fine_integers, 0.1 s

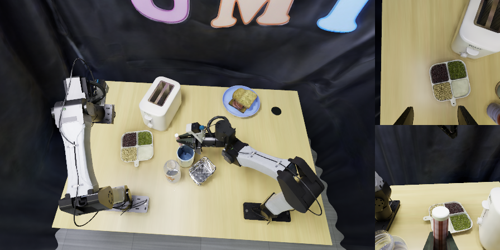R 230 84 235, 2 99 -12, 100 -3 -2, 13. L 279 359 320, 48 0 -88, -1 -100 -1, 49. Camera -100 44 1002, 46 1 -89, 6 -100 1
23042,8443,23550,-13272,-12732,-11517,1252,27920,35873,32028,-30418,138,-7737,4938

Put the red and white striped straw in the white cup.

22395,7621,19034,-13375,-12938,-11179,630,27931,35865,32010,-30402,164,-7745,4966
